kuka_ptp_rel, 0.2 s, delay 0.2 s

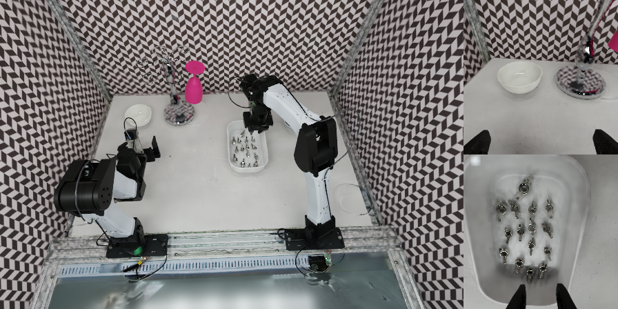R joints 26 120 112 -76 1 20, 386 -124 143, 9 3 -100, 9 -100 -2, 29. L joints 0 91 13 68 -3 -2, 372 317 123, 98 6 -19, 7 -100 3, 91. Camera -184 -2 891, 53 -3 -85, -4 -100 1

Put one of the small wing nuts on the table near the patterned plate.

R: PTP_REL {A1 -0.12, A2 0.02, A3 0.10, A4 0.00, A5 -0.21, A6 -0.15}
R: GRIP(27.8)
